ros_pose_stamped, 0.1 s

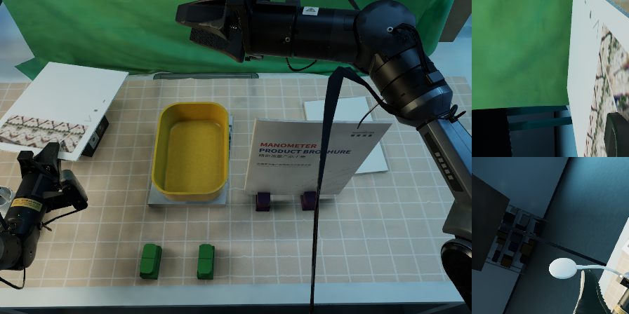R 367 61 442, 25 96 -11, 41 -20 -89, 45. L 372 380 134, 99 1 -13, -13 3 -99, 6. Camera -4 5 732, 52 1 -86, 1 -100 -1
right_pose: {position: {x: 0.3668, y: 0.0611, z: 0.4424}, orientation: {x: -0.740, y: -0.077, z: -0.233, w: 0.627}}
right_gripper: {position: 0.0447}
left_pose: {position: {x: 0.3721, y: 0.3801, z: 0.1341}, orientation: {x: -0.525, y: 0.537, z: -0.459, w: 0.475}}
left_gripper: {position: 0.0058}

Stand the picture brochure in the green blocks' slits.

right_pose: {position: {x: 0.3668, y: 0.0611, z: 0.4423}, orientation: {x: -0.740, y: -0.077, z: -0.233, w: 0.626}}
right_gripper: {position: 0.0449}
left_pose: {position: {x: 0.3693, y: 0.3659, z: 0.1476}, orientation: {x: -0.518, y: 0.529, z: -0.469, w: 0.481}}
left_gripper: {position: 0.0000}
